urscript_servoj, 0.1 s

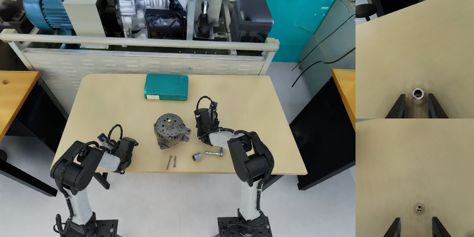R joints 22 116 65 8 32 28, 495 -211 56, 77 -27 -57, -34 -94 -3, 36. L joints -23 112 38 18 -59 -50, 366 308 12, 61 67 -42, 73 -68 -2, 26. Camera -99 -23 948, 56 -2 -83, -2 -100 1
servoj([0.3779, 2.0215, 1.1424, 0.1355, 0.5615, 0.4900]) # right
rq_move(157) # right
servoj([-0.4099, 1.9461, 0.6686, 0.3151, -1.0280, -0.8698]) # left
rq_move(184) # left

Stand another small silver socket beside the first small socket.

servoj([0.3495, 2.1296, 1.1813, 0.1946, 0.5427, 0.4543]) # right
rq_move(158) # right
servoj([-0.4615, 1.8612, 0.6862, 0.1545, -1.0686, -0.9507]) # left
